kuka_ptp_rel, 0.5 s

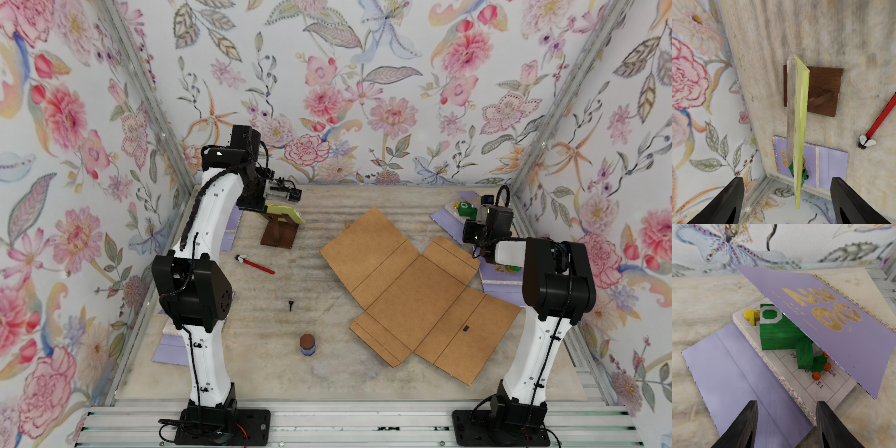R joints -8 121 68 20 -2 -1, 549 -373 50, 83 -8 -55, -10 -100 0, 40. L joints -5 116 123 -68 2 94, 486 248 238, 49 -8 -87, -85 16 -49, 61. Camera -136 65 878, 64 -1 -77, 0 -100 1

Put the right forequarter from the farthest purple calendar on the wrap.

R: PTP_REL {A1 -0.41, A2 2.71, A3 3.60, A4 -0.80, A5 -0.36, A6 -0.28}
R: GRIP(39.6)
L: PTP_REL {A1 0.00, A2 1.14, A3 -3.13, A4 3.18, A5 -0.02, A6 0.02}
L: GRIP(60.1)
